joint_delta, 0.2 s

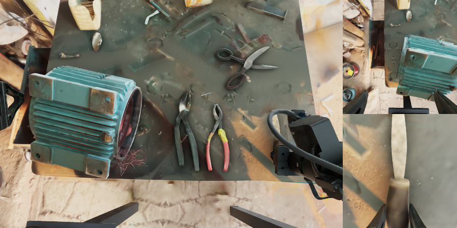R joints 25 78 36 -33 4 24, 232 -212 26, 26 6 -96, 2 -100 -5, 30. L joints 12 78 98 -84 5 11, 278 354 306, 46 1 -89, -1 -100 -2, 92. Camera 155 52 658, 28 3 -96, 2 -100 -2

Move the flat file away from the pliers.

R498524501505529506470
